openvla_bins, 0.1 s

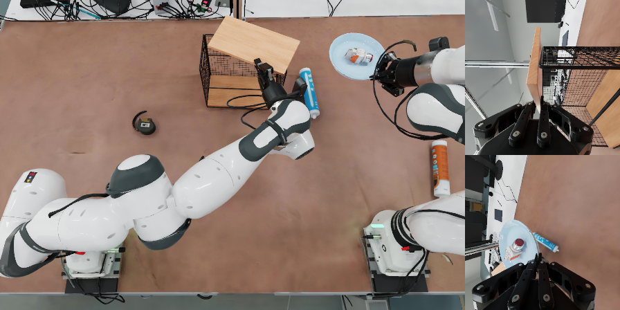R 440 -241 858, -24 -17 96, 39 89 26, 4. L 86 -312 947, -37 -87 33, 1 35 94, 13. Camera 1038, -1 -35 -94

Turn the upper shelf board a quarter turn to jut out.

128 128 128 128 128 128 0 128 128 128 129 128 128 0
